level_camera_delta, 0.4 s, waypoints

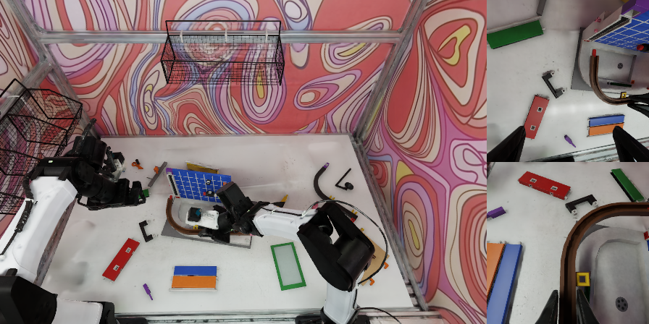R -128 791 375, -76 65 4, -1 -7 100, 15. L -326 662 403, 18 95 27, 98 -19 0, 86. Camera 872, 0 77 64, 100 0 0

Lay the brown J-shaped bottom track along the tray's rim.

R489520506496513494485 L500500500500500500500
